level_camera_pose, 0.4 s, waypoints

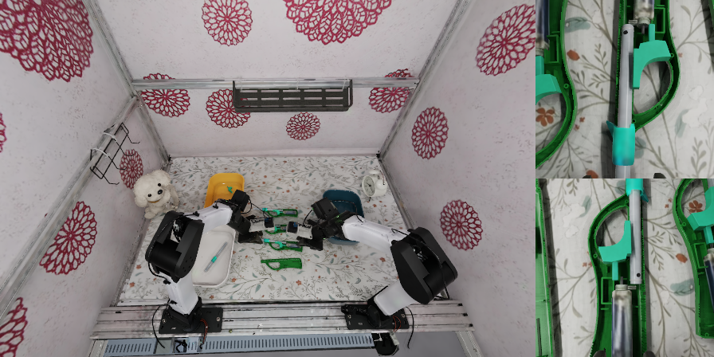R 124 831 372, -57 82 7, 9 -2 100, 21. L -30 849 396, 57 82 -6, -6 -4 -100, 34. Camera 880, 0 77 64, 100 0 0
R531708343443582507509498600021 L492712349557582494494496400034

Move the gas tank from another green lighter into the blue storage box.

R531709342443582504509502600022 L495708348560580494492499400034
